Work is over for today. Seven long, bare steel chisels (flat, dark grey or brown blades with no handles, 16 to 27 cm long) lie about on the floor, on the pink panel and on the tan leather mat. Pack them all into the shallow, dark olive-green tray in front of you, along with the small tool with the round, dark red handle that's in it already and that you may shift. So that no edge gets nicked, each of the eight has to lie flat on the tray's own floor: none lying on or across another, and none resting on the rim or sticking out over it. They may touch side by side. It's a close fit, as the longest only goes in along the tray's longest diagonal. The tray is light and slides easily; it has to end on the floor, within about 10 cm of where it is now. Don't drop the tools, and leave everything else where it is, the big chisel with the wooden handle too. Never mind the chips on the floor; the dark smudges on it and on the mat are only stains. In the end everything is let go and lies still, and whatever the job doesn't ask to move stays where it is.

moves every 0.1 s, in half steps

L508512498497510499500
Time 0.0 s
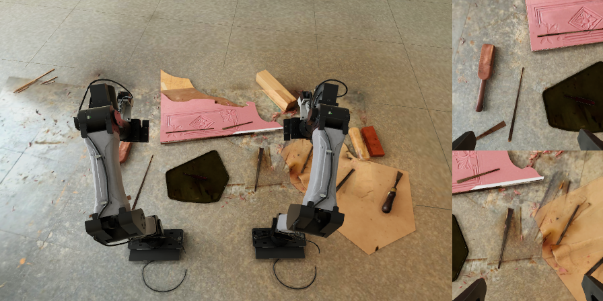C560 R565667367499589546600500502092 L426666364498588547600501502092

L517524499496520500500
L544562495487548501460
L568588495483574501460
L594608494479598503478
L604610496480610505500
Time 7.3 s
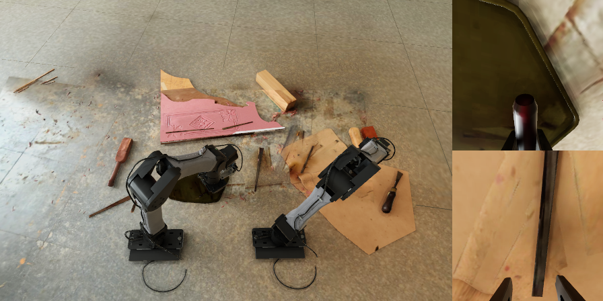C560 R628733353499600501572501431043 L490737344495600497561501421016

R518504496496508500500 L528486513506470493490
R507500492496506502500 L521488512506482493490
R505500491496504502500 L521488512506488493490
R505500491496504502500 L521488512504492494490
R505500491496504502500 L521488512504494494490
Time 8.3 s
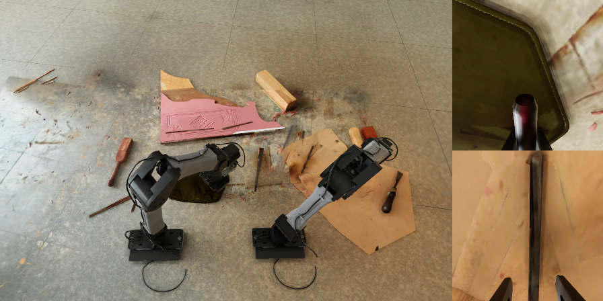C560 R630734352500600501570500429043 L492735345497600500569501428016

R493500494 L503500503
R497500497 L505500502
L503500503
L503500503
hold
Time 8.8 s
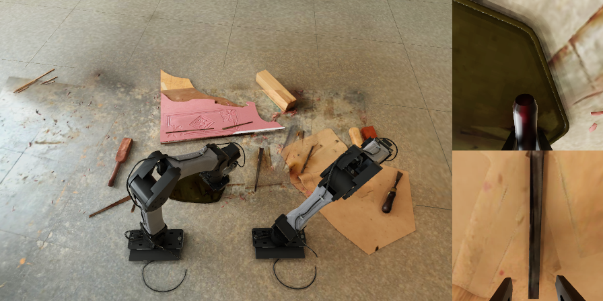C560 R629734352499600500570500429043 L492735345497600500569501428016

hold
R509512505501502497500 L504510500501502497490
R515524509505504496500 L505520497
R520534510504504494500 L505532496499504498490
R523540511506504493500 L500542491
R516540510504504494500 L494544487
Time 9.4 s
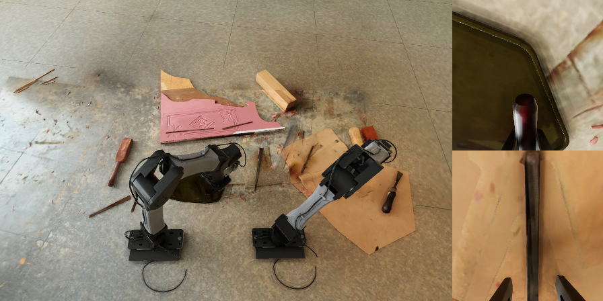C560 R631737352499600500569500428043 L495737347500600501569501428016

R510538507505502496500 L491538484
R503534503 L491526486
R500532500 L492518488
R495530498500500500500 L490516487
R492530497 L489514485
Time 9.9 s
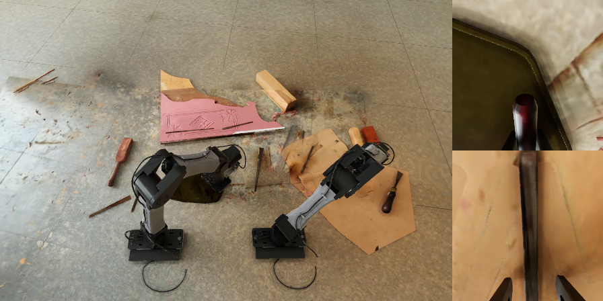C560 R631741352499600500568500427043 L495740347500600502569501427016

R493526499 L486514484497504503490
R495520498 L485514483495504504490
R496516500 L489512485
R496516500 L494504492
R496516500 L497502495
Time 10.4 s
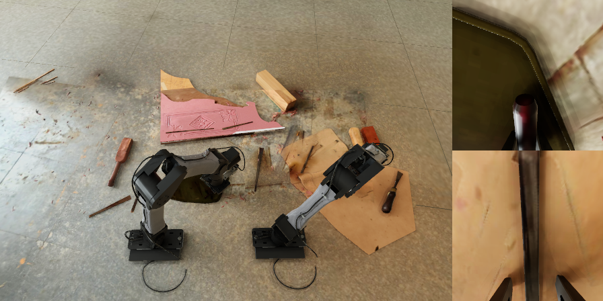C560 R631742352499600499568500427043 L494742345499600500568501427016

R496516500 L498502496
R496516500
R496516500
R496516500
R496516500
R496516500
R495516498
R495516498
R495516498
R495516498
R495512498500500500460 L497502499500500500514
R495508498500500500460 L497502499500500500508
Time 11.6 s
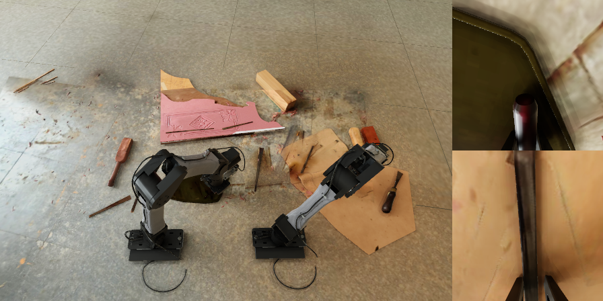C560 R632742352501600499568499427018 L494742345499600500568501426021

R492508502501500502479 L497502499500500500506
R490508502502500504487
R490494502502500504487 L497482499
R490480502502500504487 L497460499
R487444501 L489426501500498500500
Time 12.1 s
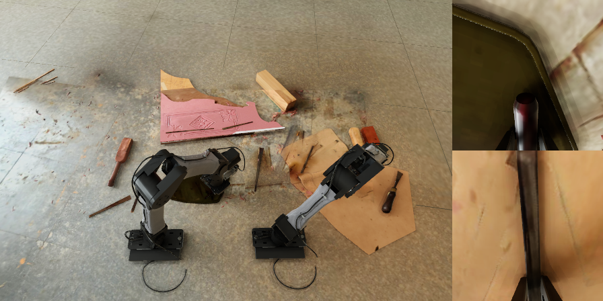C560 R632742351500600498568499427014 L493742344498600499567501426023

R486410502 L484394503502496499500
R456388505 L455372516509486491508
R426376507505498497490 L423368524514478487508
R376396504505496497490 L382402539514468487505
R335430505504494500490 L359440547513464490500
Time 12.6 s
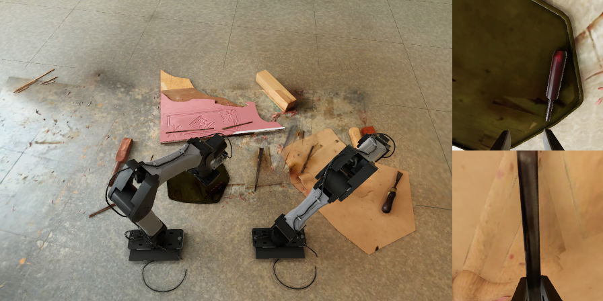C560 R622727352501600499569499427014 L481724349504600505576500435030

R312466498500496504490 L347474551512464492500
R317482499 L346484558516466491500
R334482517503502501490 L343480557521468488500
R345480536506504499490 L340476558529470487500
R343482550508506498490 L338494544533472489500
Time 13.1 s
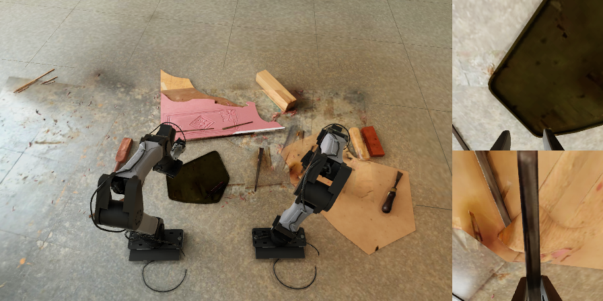C560 R590725355499600497573498432014 L450725355505600508591498459030

R336486551506508499490 L337512529536474492500
R322486538507510501490 L349534512535476495500
R315484528507512501490 L361544509536478497500
R309484502507512501490 L399532520536488501500
R310484484508514503490 L427518529535494504500
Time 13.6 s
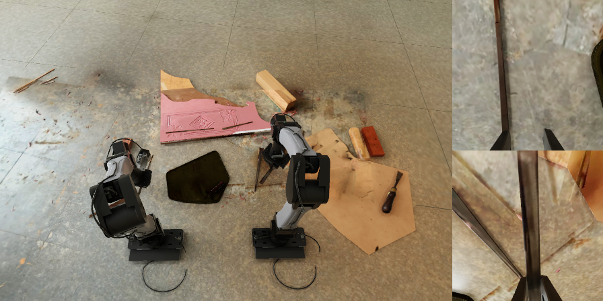C560 R549726363501600496578497437014 L420736350507598519598496483030

R321484461506516504490 L458500537528500504500
R334484446506516504490 L475490536521502503500
R344484448507516506490 L479484532517500503500
R349486455505516506490 L483484525513500505500
R343500475505514506490 L484484523512498503500
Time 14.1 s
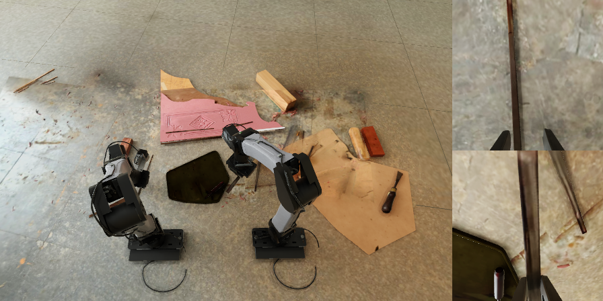C560 R516725354502600498578497438014 L418738352507597525598498481030

R333514496503512507490 L485484520511498504500
R334538504503510505490 L486486517510498502500
R340548506503510507490 L490486516508498503500
R375538507504510509490 L492488512505500502500
R406524506504508509490 L494488511
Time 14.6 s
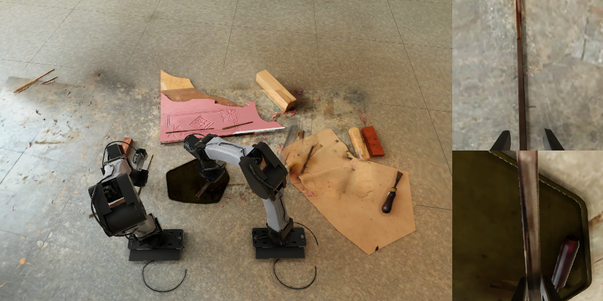C560 R489735353504600497577495437014 L416738354507596527598498482030

R443504506504506509490 L496488511
R464494503503504507490 L497490508
R475490498503502507490 L499494503
R479492497501500506490
R479492497501498506490
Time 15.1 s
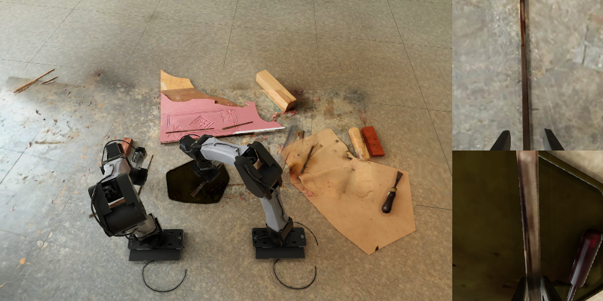C560 R485736354503600498575497434014 L416736355506596529598499481030

R481492498501498506490
R483492497
R488494497
R493496499
R496498502
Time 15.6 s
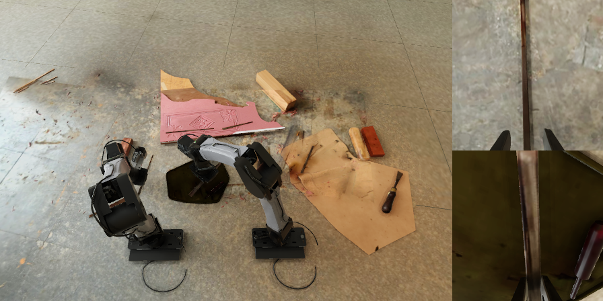C560 R483735354500600499575499434014 L416736355506596529598500481030

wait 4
R502508499 L498504496
R505516496502504499490 L498506490500498500500
R506528493 L498516486
R510540489499506498490 L497526479
R514540487 L501542478
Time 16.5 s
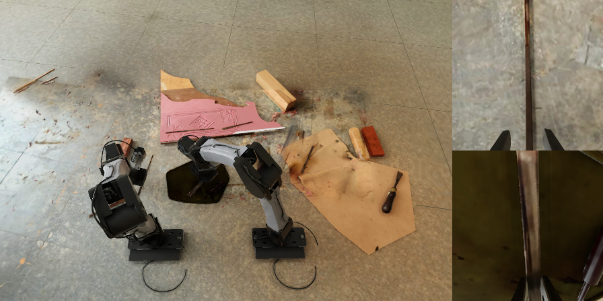C560 R482737354498600500574501433014 L415736354505595530598500482030

R513538490 L504550480
R511530491 L503546488
R511524491 L503544492
R513520490497500495490 L504538489
R514520487497500493490 L505534487
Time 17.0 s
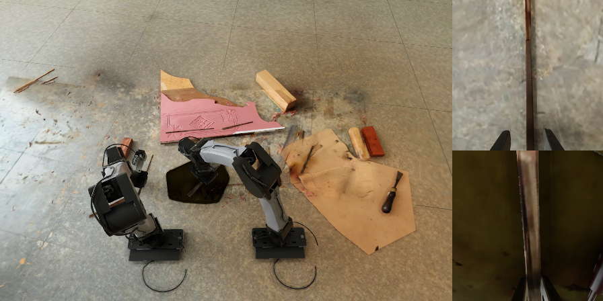C560 R481739354497600501573503432014 L415740354504595531598501482030

R516520486497500493490 L507530486
R516520486497500493490 L508530483494498496500
R515516489497500493490 L510530482494498496500
R508510494 L509530481494498496500
R505504497 L506524484494498496500
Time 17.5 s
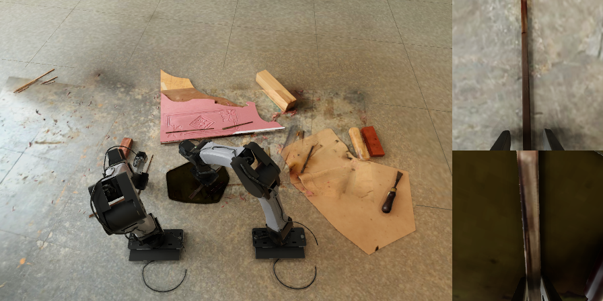C560 R483742353499600499573500432014 L415742353505595530598501482030

R504500500 L501512493
R504500500 L501508497
R504500500 L501508497
R504500500 L501506497
R504500500 L500506496
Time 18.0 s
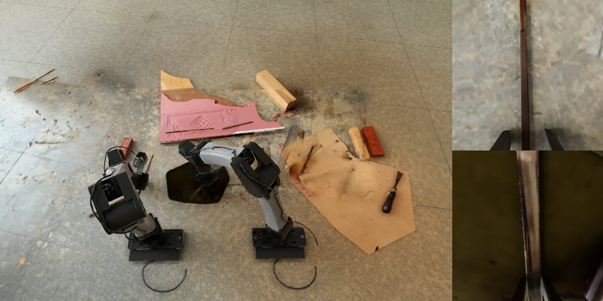C560 R483742353500600499573500432014 L415742353505595530598500482030

L500508496
L500508496
L500506496
L500506496
L500506496
L500506496
R502498499500500500514 L500506496497500499470
R502498499500500500506 L500508496497500499470
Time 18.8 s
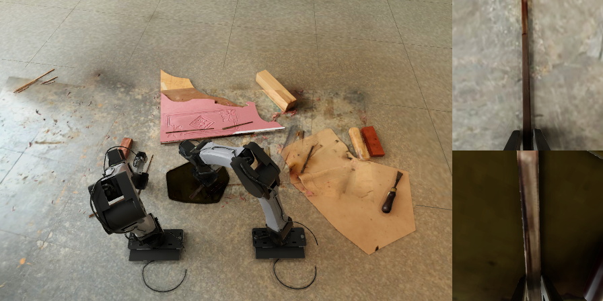C560 R483742353500600499573499432015 L415742353505595531598500482013

L503508492496500500487
L502508490496500500493
L502508490496500500493
L502508490496500500493
L504508489
L504508489
L504508489
R498480501 L504492489
R498462501 L504476489
R506432504 L504440489
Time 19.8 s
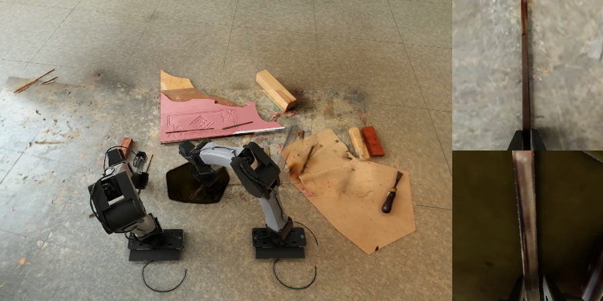C560 R484742352502600498573498432020 L415742353505595531598500482008

R510402507501496502500 L501402493
R538386524503488505521 L512370501498502501493
R570386536503478505521 L521356508501506502493
R616418550502470504511 L565384507498518501493
R638446555501460502500 L605414504495528498493
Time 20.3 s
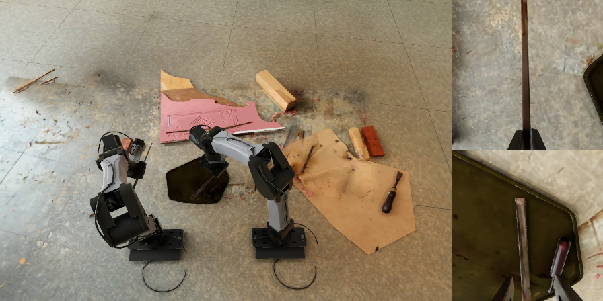C560 R495726359500600500577500436040 L420723358507594532597501475008

R649474550498452501500 L639448500493536499493
R648486549497446499500 L643462500496534500493
R642504551498442501500 L641468510502534504493
R639516553502440504500 L635468521504532505493
R631536554504440505500 L629488531507530506493
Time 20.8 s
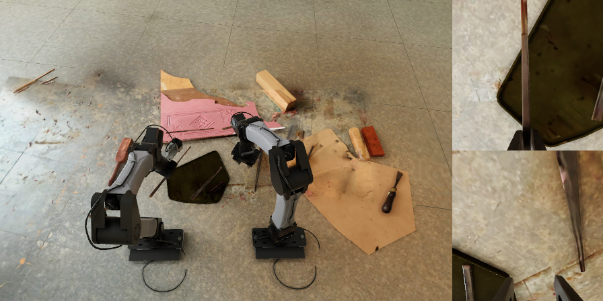C560 R527729368502600494589496455040 L451722358519596522584496445008

R620546564510442507500 L625508542508528503493
R583542561511450506500 L598536541511520504493
R555540552511458504500 L576544544514514502493
R524528537508470503500 L541534541516504501493
R508516527506478504500 L518528529514500502493
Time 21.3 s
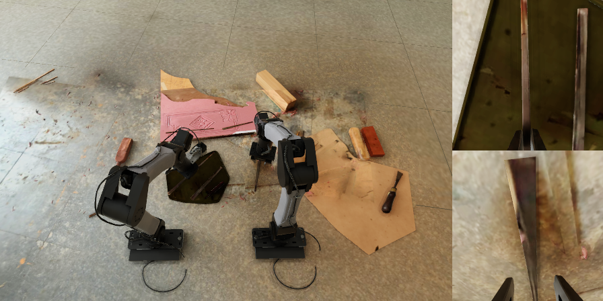C560 R542735374501600497597498475040 L469732361522596517574495433008

R502508523506488504500 L505508524514496502493
R502508519505494502500 L503494521512498501493
R502508519505496502500 L504488518510498502493
R501508517 L501488513508498503493
R502506514 L501488511508498503493
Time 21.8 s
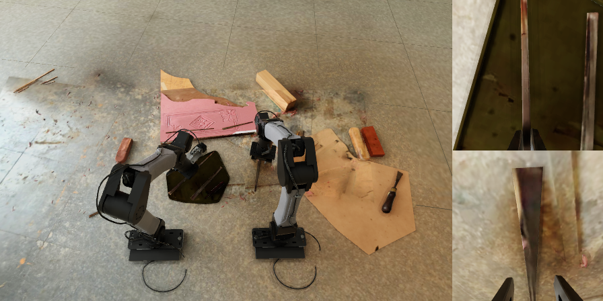C560 R543736375501600498598499479040 L469734362522595520575497434008

R501502511 L501488511506498504493
R499500507 L500488509506500504493
R498498505 L499488507
R497498503 L501488506
L502488508
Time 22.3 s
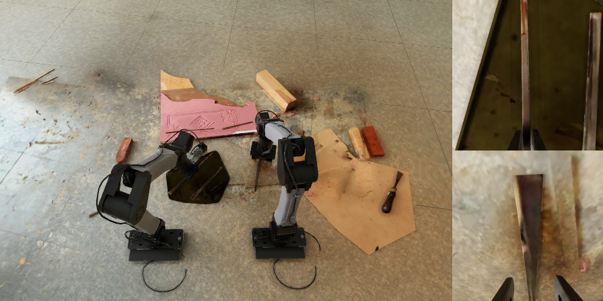C560 R543736376501600499598499479040 L469734363520596521575499434008

L503488505
L503488505
L503488505
L503490505
L503492505
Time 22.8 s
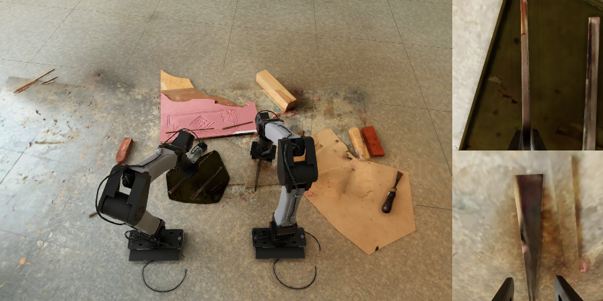C560 R543737376501600499598499479040 L469733363520595523575500434008

L501496502
hold
hold
hold
hold
hold
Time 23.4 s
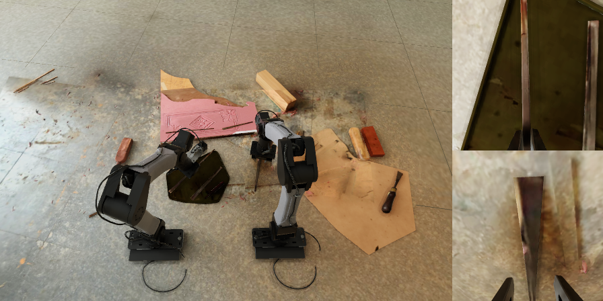C560 R543736377501600500598499479040 L469733364520595523575500434008

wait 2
R501510497 L502510499
R500520496498502501500 L507520501
R499532494 L508532503
R501544493 L511544504
R502542490 L506554504
R501540488 L503562497
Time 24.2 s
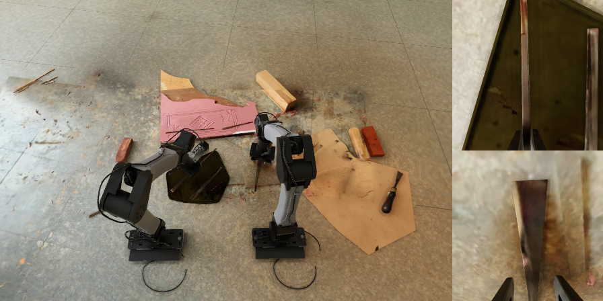C560 R543741377501600499598499479040 L471734365521595525574501433008

R500526491 L498558492494498501493
R500518491 L498550492
R501514488 L498540492
R502514486 L498536492
R501514484 L495534489
